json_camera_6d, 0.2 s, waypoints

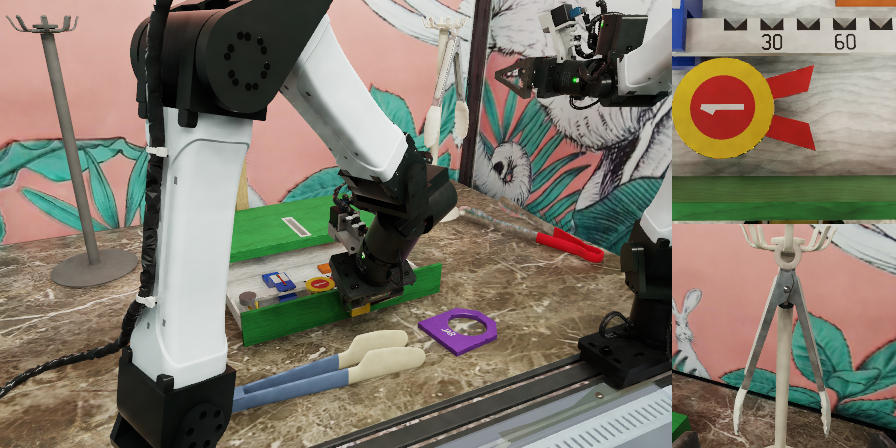R 327 -277 901, -67 -28 68, 74 -26 62, 79. L 29 110 701, -23 60 76, 89 -18 42, 30. Camera 410, 0 -92 -38
{"right": {"position": [0.327, -0.277, 0.901], "rotation": [-0.001, -0.923, -0.385, 0.738, -0.260, 0.622], "gripper": 0.079}, "left": {"position": [0.029, 0.110, 0.701], "rotation": [-0.387, -0.778, 0.496, 0.892, -0.178, 0.416], "gripper": 0.030}}

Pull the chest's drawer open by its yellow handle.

{"right": {"position": [0.326, -0.277, 0.901], "rotation": [0.002, -0.923, -0.384, 0.734, -0.259, 0.628], "gripper": 0.079}, "left": {"position": [0.031, 0.109, 0.697], "rotation": [-0.390, -0.756, 0.525, 0.895, -0.175, 0.411], "gripper": 0.050}}
